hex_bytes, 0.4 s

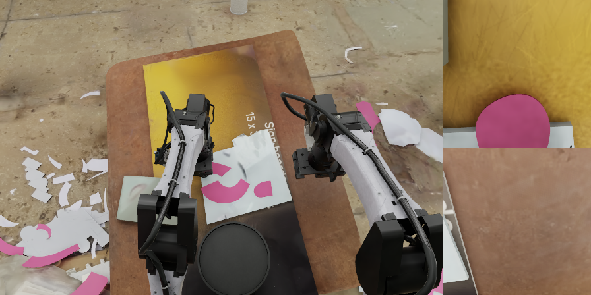R 230 728 413, 8 98 18, 99 -9 6, 65. L -51 796 478, 8 98 18, -7 -17 98, 57. Camera 1038, 0 83 56, 100 0 0

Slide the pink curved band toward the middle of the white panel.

8008008008008008004728067FE8758008008005E9
